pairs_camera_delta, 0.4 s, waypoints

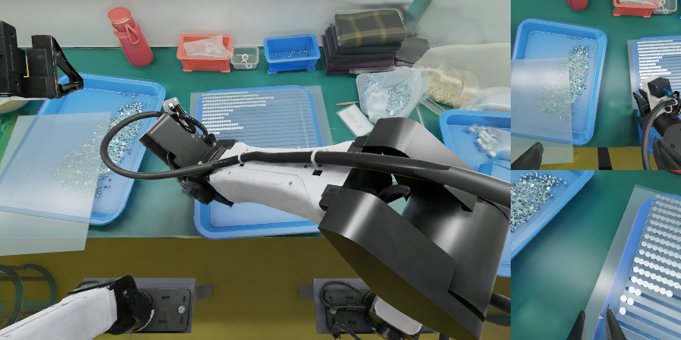R -143 -48 562, -31 -29 91, 89 -41 17, 15. L -273 -109 312, 1 -10 100, 100 -1 -1, 92. Camera 552, 0 -40 -91

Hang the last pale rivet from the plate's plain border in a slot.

R: position x=+4 y=+3 z=+10 rotation rx=+0.4 ry=+1.2 rz=+1.6 grip=-1 | L: position x=+0 y=+0 z=+0 rotation rx=+0.1 ry=+0.0 rz=+0.0
